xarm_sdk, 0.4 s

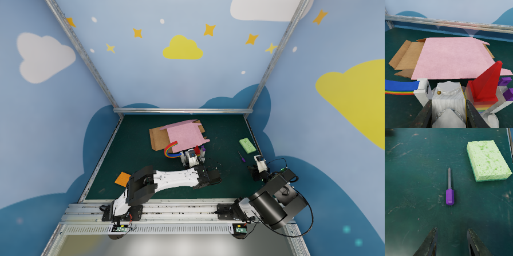R 235 -454 52, 77 19 -62, 25 -97 1, 34. L 267 -54 136, 91 27 -31, 29 -96 2, 38. Camera -52 -56 800, 63 -2 -78, -1 -100 2
right.set_servo_cartesian([234.7, -453.7, 52.2, 178.8, -52.0, 15.1])
right.set_gripper_position(316)
left.set_servo_cartesian([267.5, -54.4, 135.9, 175.9, -72.0, 21.0])
left.set_gripper_position(351)

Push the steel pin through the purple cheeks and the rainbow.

right.set_servo_cartesian([248.6, -448.4, 50.8, 180.7, -54.7, 15.0])
right.set_gripper_position(315)
left.set_servo_cartesian([268.5, -57.7, 131.3, 177.6, -72.1, 19.2])
left.set_gripper_position(0)
